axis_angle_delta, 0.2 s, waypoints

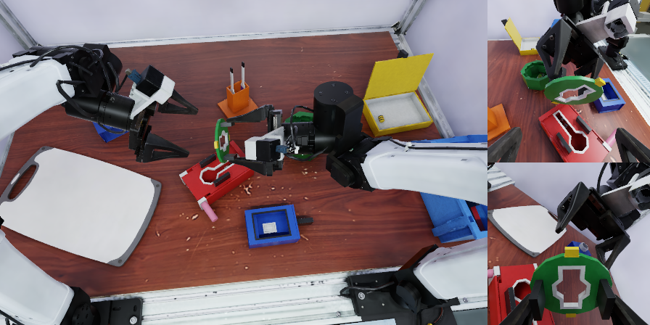R 279 1 167, 16 97 -18, 77 -1 64, 68. L 301 88 179, -18 -92 -35, -98 17 8, 94. Camera 10 11 617, 44 -5 -90, -9 -100 0

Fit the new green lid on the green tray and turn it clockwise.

right position: 0.0 0.0 -0.1; rotation: -0.49 0.76 -0.42 0.2; gripper: 5.8
left position: -0.4 -0.2 0.4; rotation: -0.70 0.71 -0.06 2.0; gripper: 9.6
